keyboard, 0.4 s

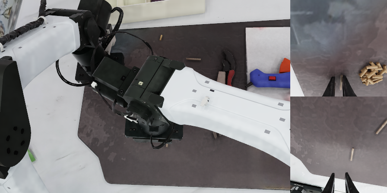R -102 647 204, -17 99 3, 98 17 -6, 19. L -216 700 352, 1 100 2, 100 -1 -8, 13. Camera 719, -17 90 40, 98 18 0

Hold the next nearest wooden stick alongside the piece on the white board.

R> a1 f5 w1 l1 L> r23 x1
